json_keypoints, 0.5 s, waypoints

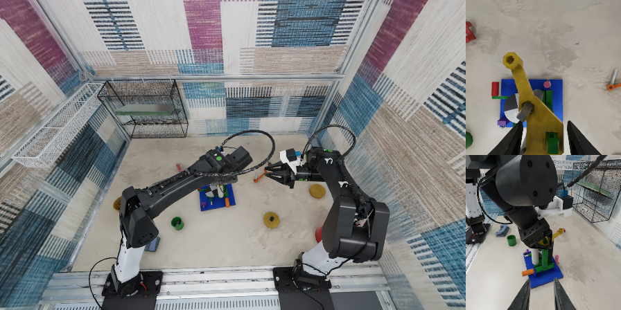R 307 -193 252, 17 97 -15, 98 -17 -1, 23. L 344 -22 165, 48 9 -87, 17 -99 -1, 46. Camera -45 -60 794, 62 -1 -78, -3 -100 -1
{"right": {"points": [286.0, -309.9, 270.2, 285.4, -189.2, 252.7, 327.7, -196.7, 252.3]}, "left": {"points": [286.1, -32.8, 269.4, 349.3, -54.2, 164.4, 338.1, 10.9, 165.2]}}

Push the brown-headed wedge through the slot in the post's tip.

{"right": {"points": [285.9, -309.9, 270.2, 285.0, -189.1, 252.7, 328.1, -196.8, 252.3]}, "left": {"points": [286.6, -33.2, 273.3, 349.9, -55.4, 168.3, 338.7, 10.7, 168.9]}}
